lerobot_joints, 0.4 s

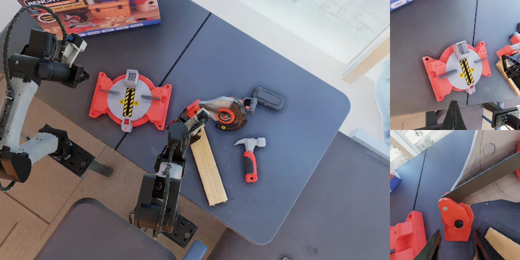R joints 23 89 18 38 6 35, 332 -88 44, 81 23 -54, -4 -90 -44, 44. L joints 22 63 62 -71 26 7, 229 222 201, 42 -31 -86, 10 -92 38, 0. Camera 75 -276 1355, 17 11 -98, 55 -83 0
{"right_j1.pos": 23.1, "right_j2.pos": 89.2, "right_j3.pos": 17.7, "right_j4.pos": 38.4, "right_j5.pos": 5.8, "right_j6.pos": 35.4, "right_grip.pos": 47, "left_j1.pos": 22.4, "left_j2.pos": 63.4, "left_j3.pos": 62.2, "left_j4.pos": -71.1, "left_j5.pos": 26.3, "left_j6.pos": 7.3, "left_grip.pos": 0}

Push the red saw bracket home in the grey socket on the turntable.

{"right_j1.pos": 23.2, "right_j2.pos": 94.3, "right_j3.pos": 20.5, "right_j4.pos": 41.9, "right_j5.pos": 7.4, "right_j6.pos": 36.3, "right_grip.pos": 48, "left_j1.pos": 22.4, "left_j2.pos": 63.4, "left_j3.pos": 62.2, "left_j4.pos": -71.1, "left_j5.pos": 26.3, "left_j6.pos": 7.3, "left_grip.pos": 0}
